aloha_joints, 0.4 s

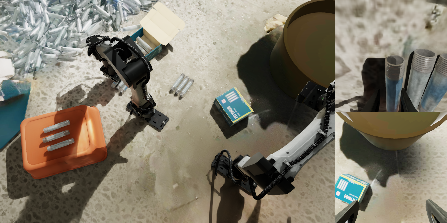R joints -13 77 99 -83 -6 -12, 279 -277 309, 50 -2 -87, 0 -100 2, 94. L joints 76 89 46 -50 -2 74, 48 448 14, -5 -3 -100, 2 -100 3, 30. Camera -217 -36 983, 27 19 -95, 58 -82 0
[1.323, 1.545, 0.798, -0.865, -0.040, 1.299, 0.32, -0.234, 1.342, 1.727, -1.445, -0.102, -0.213, 1.00]

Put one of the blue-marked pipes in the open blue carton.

[1.336, 1.571, 0.813, -0.872, -0.045, 1.321, 0.32, -0.234, 1.342, 1.727, -1.445, -0.102, -0.213, 1.00]
